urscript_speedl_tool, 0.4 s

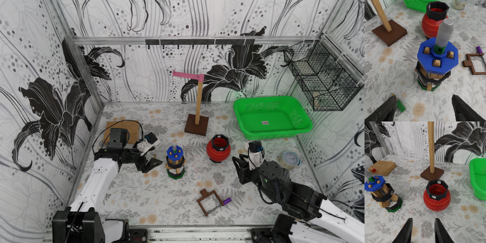R 205 661 360, -39 38 84, 92 13 37, 31. L -114 737 417, 72 60 35, 45 -2 -89, 72. Camera 919, 0 78 63, 100 0 0

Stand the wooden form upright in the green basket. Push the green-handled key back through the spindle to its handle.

speedl(in_tool([-0.005, -0.101, 0.091, 0.44, 0.17, -0.18]), a=5) # right
rq_move(166) # right
speedl(in_tool([-0.085, -0.019, 0.025, 0.41, 0.01, -0.28]), a=5) # left
rq_move(104) # left
